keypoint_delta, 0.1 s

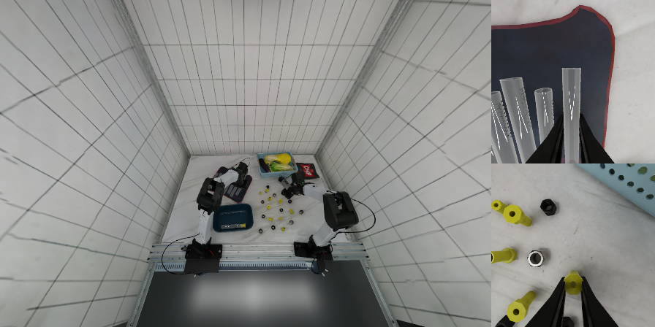R 268 897 484, -32 88 35, 75 1 66, 21. L -37 901 541, 10 97 23, 91 0 -41, 18. Camera 923, 0 76 64, 100 0 0

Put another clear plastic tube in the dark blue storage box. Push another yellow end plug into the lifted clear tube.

R490460499491490509468495487 L498460498490501505514501495
